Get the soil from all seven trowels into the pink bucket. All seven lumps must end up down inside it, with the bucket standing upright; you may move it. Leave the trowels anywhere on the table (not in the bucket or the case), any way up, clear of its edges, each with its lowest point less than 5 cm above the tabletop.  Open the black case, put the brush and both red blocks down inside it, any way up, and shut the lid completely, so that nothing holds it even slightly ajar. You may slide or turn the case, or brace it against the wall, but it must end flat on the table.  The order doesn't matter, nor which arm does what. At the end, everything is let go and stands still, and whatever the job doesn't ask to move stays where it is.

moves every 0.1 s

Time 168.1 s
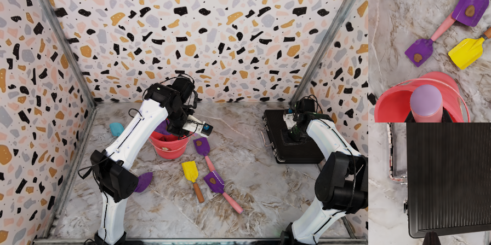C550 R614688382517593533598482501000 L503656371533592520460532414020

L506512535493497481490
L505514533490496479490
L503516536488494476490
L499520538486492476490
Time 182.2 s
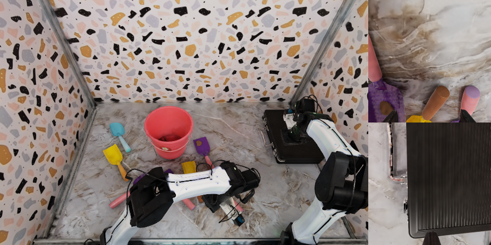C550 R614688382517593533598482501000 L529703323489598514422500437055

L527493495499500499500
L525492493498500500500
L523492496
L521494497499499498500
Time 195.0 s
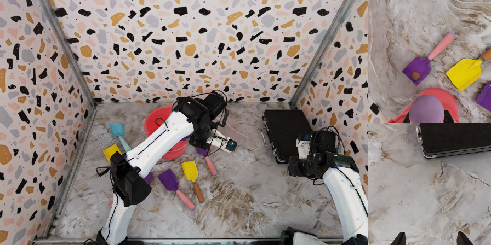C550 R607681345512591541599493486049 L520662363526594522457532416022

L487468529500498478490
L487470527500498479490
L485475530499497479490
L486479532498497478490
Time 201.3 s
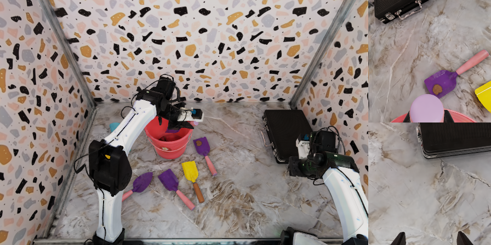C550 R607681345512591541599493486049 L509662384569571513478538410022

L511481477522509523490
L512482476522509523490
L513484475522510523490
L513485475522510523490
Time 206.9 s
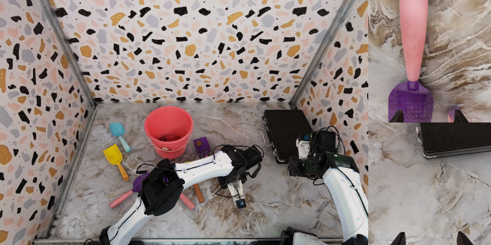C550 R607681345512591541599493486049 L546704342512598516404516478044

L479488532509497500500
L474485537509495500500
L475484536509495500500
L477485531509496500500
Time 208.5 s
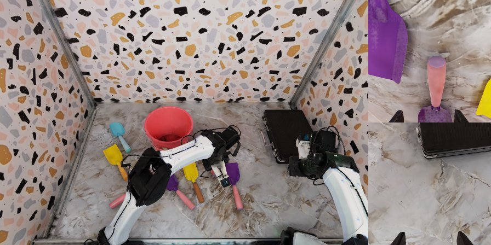C550 R607681345512591541599493486049 L532702362512596524407519468044

L493491503505500503500
L492491503505500503500
L493491503505500503500
L493491503505499503500
L493491503505499503500
L493491503505499503500
L493491503505500503500
L493491503504500502500
L494492501504500502500
L494494501503500502500
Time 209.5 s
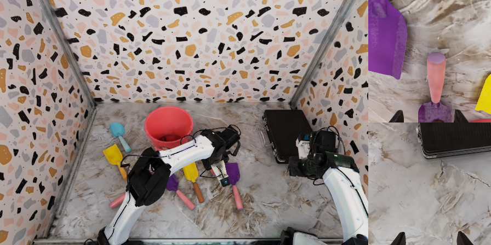C550 R607681345512591541599493486049 L531701362511596525407519468044

L495495501503500502500
L495495501503500502500
L495495501503500502500
L495495501503500502500
L496495501503500502500
L496495501503500502500
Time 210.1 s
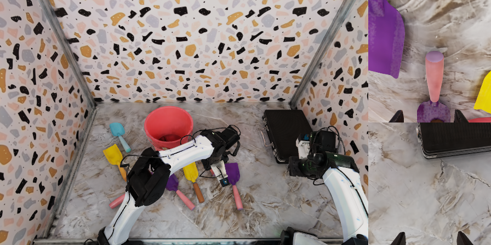C550 R607681345512591541599493486049 L531701362511596526407519468044

L497495501
L497496500
L497496500
L498496500
L498496500
L498496500
L498496500
L500511502501500501508
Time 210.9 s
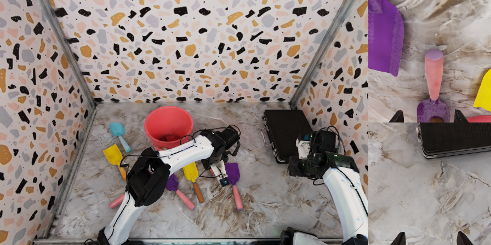C550 R607681345512591541599493486049 L531700363510596527407519468044

L501526504501500501508
L502528504501500501505
L504532506
L505535508
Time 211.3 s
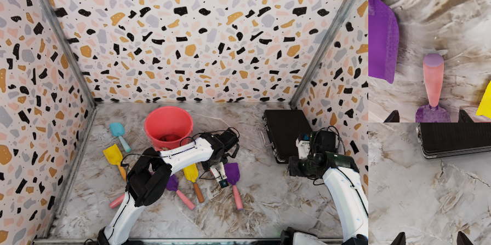C550 R607681345512591541599493486049 L531704363511595528407520468053

L504540507
L501544505
L500539503498500503500
L499532503
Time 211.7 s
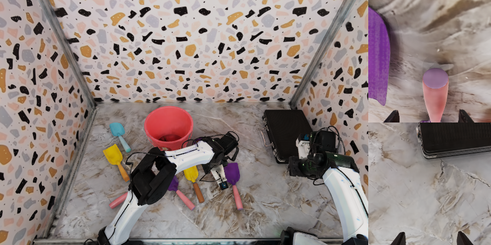C550 R607681345512591541599493486049 L532711364511595529407521469053

L499527503
L498527502
L497529501498500503487
L496531500498500503487
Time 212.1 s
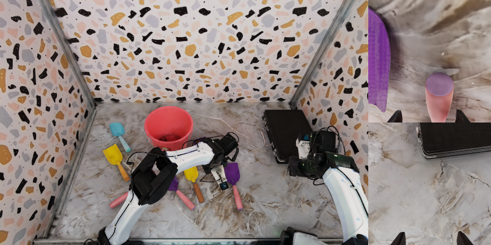C550 R607681345512591541599493486049 L533713365512595530407522469044

L495529499497500503481
L496525500497499503487
L497522500498499503489
L497521500498499503495
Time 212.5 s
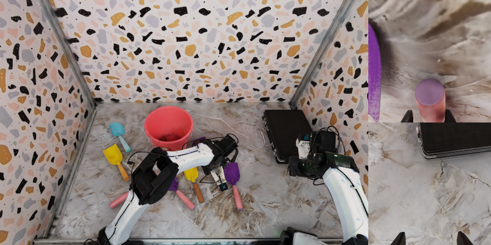C550 R607681345512591541599493486049 L533715365512595530407522469026

L497521500498499503495
L496521500498499503500
L496521500497499503495
L496521500497499503500
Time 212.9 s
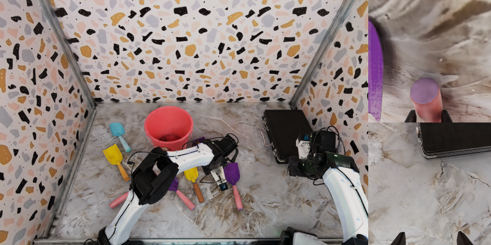C550 R607681345512591541599493486049 L533714365513595530407522469020

L496521500497499503495
L496521500497499503495
L498510500497499503481
L500499500497499503481
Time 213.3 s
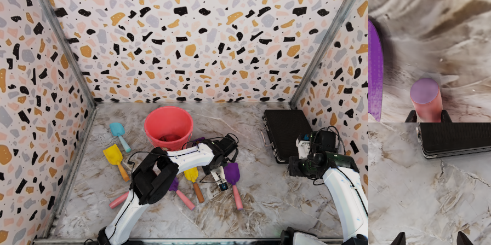C550 R607681345512591541599493486049 L533714365512595530407522469019

L502489500497500503482
L504479500498500502490
L505473500
L505472499
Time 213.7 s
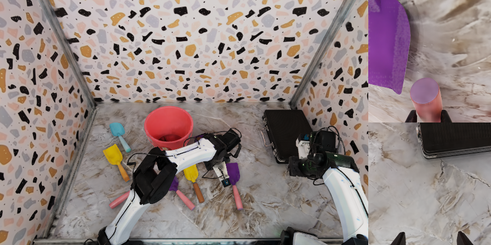C550 R607681345512591541599493486049 L535706366512595530407522469019

L502483497498500503490
L500495495497500503490
L498507494497499504490
L498510495497499504490
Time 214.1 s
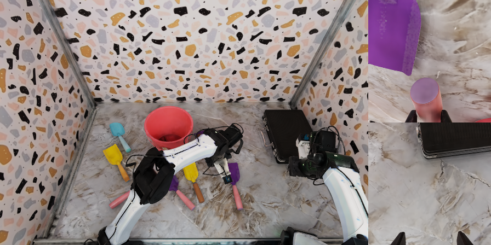C550 R607681345512591541599493486049 L534702366511595529407520469019

L501508497
L502506499
L503504499
L503503500
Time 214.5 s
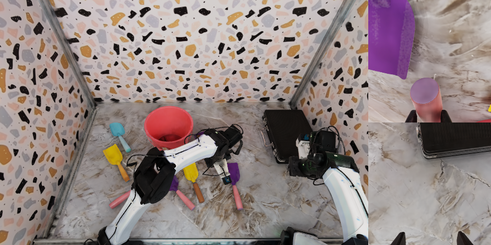C550 R607681345512591541599493486049 L534703366510596528407519469019

L503503500
L503503500
L504504500
L504503500
L504503500
L503504500
L503504500
L503504500
L503504500
L503504500
L503504499
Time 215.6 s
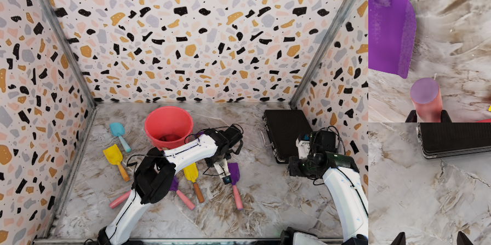C550 R607681345512591541599493486049 L534703366510596528407519469019

L503504500
L501503500
L502501500
hold
hold
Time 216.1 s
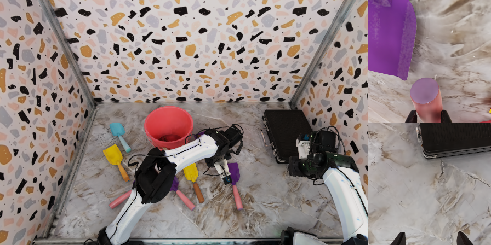C550 R607681345512591541599493486049 L534703366510596528407518468019

hold
L501502499
hold
hold
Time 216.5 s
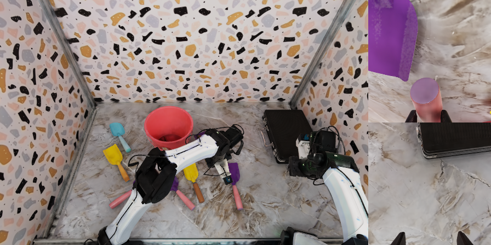C550 R607681345512591541599493486049 L535703366509596528407519468019

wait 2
L501491500502500499490
L502481499503500499490
L504467499505500498490
L506453500507499496490
L506443501508498494490
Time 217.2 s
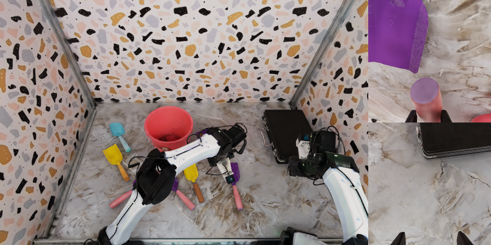C550 R607681345512591541599493486049 L536699366510595530407520468019

L504436501508497492490
L500430502508496489490
L498425502507494486490
L492424503504491482490
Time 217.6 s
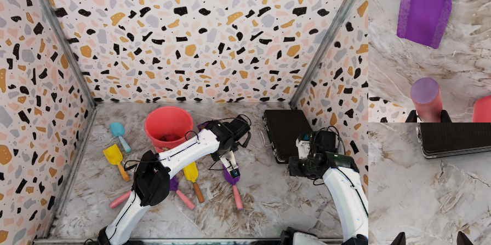C550 R607681345512591541599493486049 L539684367517592536410529467018

L488427504501489480490
L476436507496487479490
L468442511493485479490
L463452512490483479490
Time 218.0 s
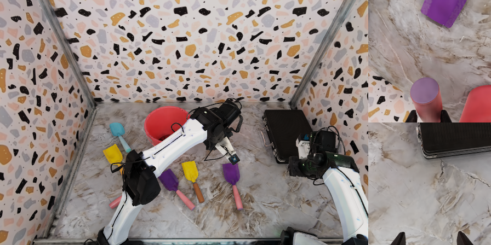C550 R607681345512591541599493486049 L532669370526590536422541453018

L463457510488483480490
L464465508487484480490
L465470507485484480490
L466476507484485481490
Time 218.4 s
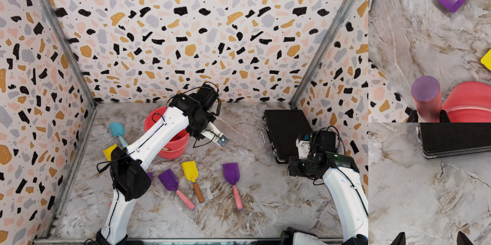C550 R607681345512591541599493486049 L520664377533590529440544433016

L468480507484485481490
L473482507484486481486
L476486507484486481500
L479490509483487480500
